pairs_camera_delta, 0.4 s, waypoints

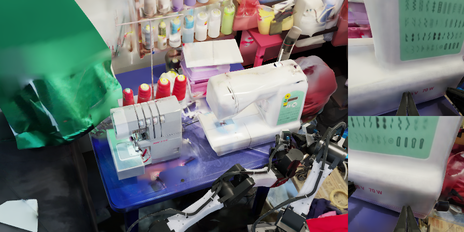R 524 84 1613, -53 -54 65, 84 -44 33, 0. L 441 91 1580, -1 -72 70, 100 -3 -1, 0. Camera 1338, 0 -64 -77

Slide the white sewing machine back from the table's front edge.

R: position x=-13 y=-38 z=+13 rotation rx=+3.7 ry=+0.3 rz=-0.5 | L: position x=-26 y=-14 z=+24 rotation rx=-0.6 ry=-3.0 rz=-1.6
